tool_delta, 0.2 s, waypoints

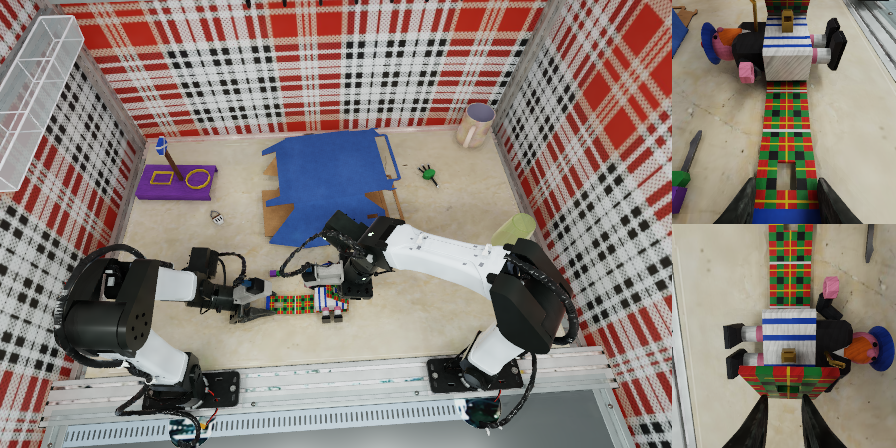R 18 783 295, -27 96 -5, -6 4 100, 25. L -159 853 288, 86 50 5, 6 0 -100, 45. Camera 874, 0 86 52, 100 0 0

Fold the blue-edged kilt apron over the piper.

R517494513502517499499 L500500500500500500486
